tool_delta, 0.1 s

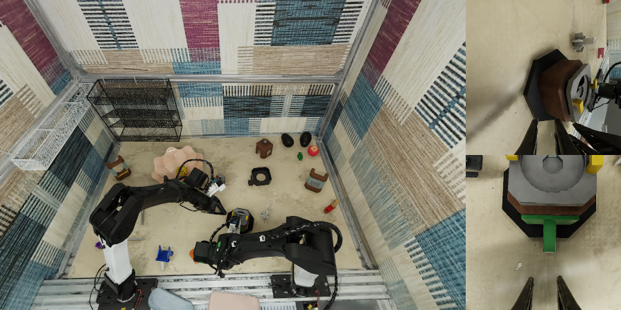R -8 858 266, 11 87 49, 98 0 -22, 24. L -54 843 393, 75 64 -17, 54 -74 -40, 16. Camera 893, -1 77 64, 100 1 0

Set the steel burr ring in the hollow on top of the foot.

R513503472496516487501 L516495487513503501541
